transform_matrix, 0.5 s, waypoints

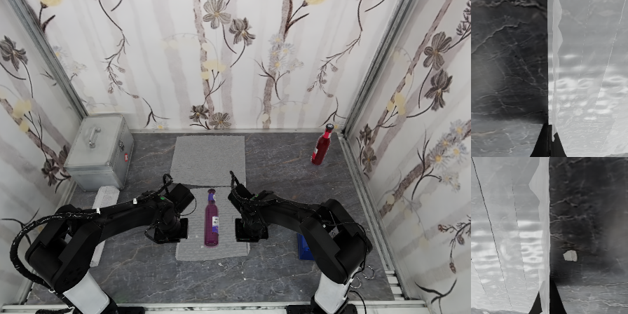R 235 -100 16, 1 11 -99, 2 -99 -11, 2. L 234 134 19, 2 -7 -100, 3 -100 7, 2. Camera -120 -48 891, 63 -1 -78, -1 -100 1
right matrix: 1.000 0.025 0.011 0.235 0.023 -0.994 0.111 -0.100 0.013 -0.110 -0.994 0.016; gripper: 0.002
left matrix: 0.999 0.034 0.015 0.234 0.035 -0.997 -0.070 0.134 0.013 0.071 -0.997 0.019; gripper: 0.002

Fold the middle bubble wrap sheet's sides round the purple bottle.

right matrix: 1.000 0.005 -0.005 0.228 0.006 -0.998 0.069 -0.112 -0.005 -0.069 -0.998 0.022; gripper: 0.000
left matrix: 1.000 0.029 -0.005 0.227 0.028 -0.997 -0.073 0.137 -0.007 0.073 -0.997 0.025; gripper: 0.000
